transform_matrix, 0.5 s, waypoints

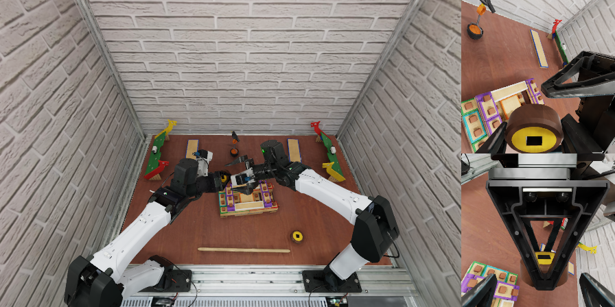R 299 60 253, 8 91 -41, 75 22 63, 89. L 297 90 253, 57 -68 -46, -34 -70 62, 51. Camera -118 65 903, 63 0 -78, 0 -100 0
right matrix: -0.660 0.747 0.078 0.299 0.358 0.222 0.907 0.060 0.661 0.627 -0.414 0.253; gripper: 0.089
left matrix: 0.748 -0.340 0.570 0.297 0.200 -0.704 -0.682 0.090 0.633 0.624 -0.458 0.253; gripper: 0.051

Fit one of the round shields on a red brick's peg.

right matrix: -0.651 0.755 0.085 0.303 0.358 0.206 0.911 0.081 0.670 0.623 -0.404 0.248; gripper: 0.090
left matrix: 0.746 -0.343 0.571 0.297 0.200 -0.702 -0.684 0.089 0.635 0.624 -0.455 0.255; gripper: 0.010
